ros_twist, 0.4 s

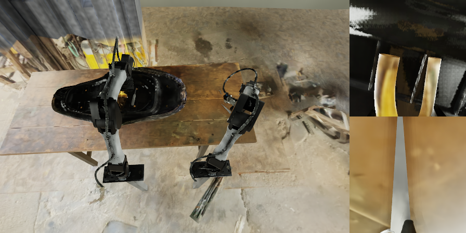R 312 -422 17, 0 0 -100, 59 -80 0, 0. L 435 237 142, 21 33 -92, 20 -94 -29, 53. Camera -184 -27 989, 46 -2 -89, -5 -100 0

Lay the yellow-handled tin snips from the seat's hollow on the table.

right_twist: {linear: {x: -0.003, y: 0.007, z: 0.029}, angular: {x: -0.02, y: -0.02, z: 0.10}}
right_gripper: {position: 0.000}
left_twist: {linear: {x: 0.003, y: 0.021, z: 0.085}, angular: {x: 0.00, y: -0.07, z: 0.01}}
left_gripper: {position: 0.013}
